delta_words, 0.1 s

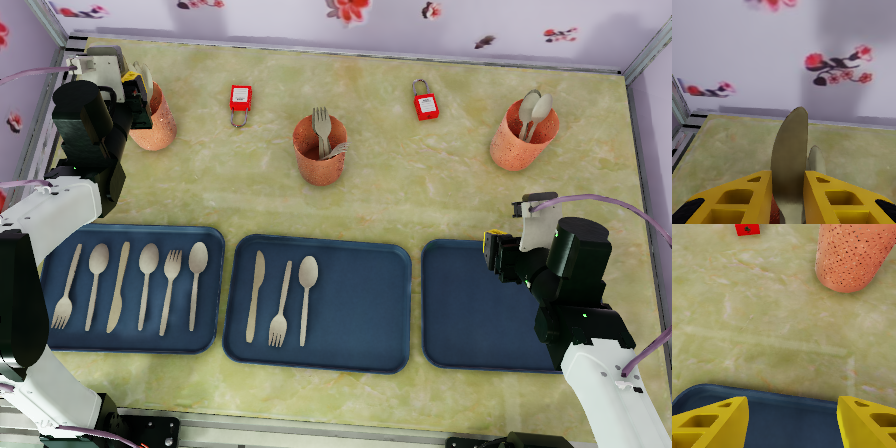R 284 763 261, -7 68 73, 100 0 10, 46. L -335 717 511, -5 31 95, 100 2 5, 16. Camera 879, 1 94 34, 100 -1 0

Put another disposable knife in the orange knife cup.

R right 0 tipaway 0 open 1 L left 4 up 2 near 2 tipaway 3 tipright 1 close 16
